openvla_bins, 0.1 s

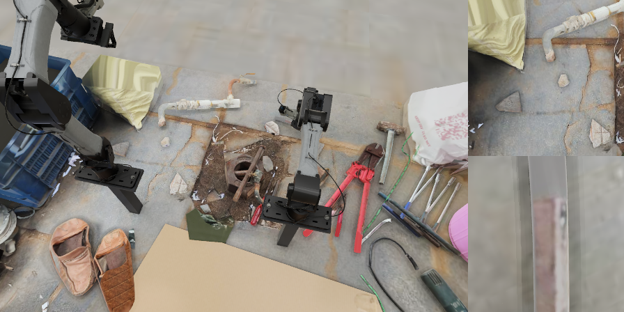R 309 -151 1431, -1 21 98, 50 -85 19, 18. L -397 -336 870, 9 7 99, 97 20 -11, 92. Camera 1192, 0 -51 -86

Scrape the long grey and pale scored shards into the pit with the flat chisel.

128 128 128 127 128 128 0 128 128 128 128 128 128 255
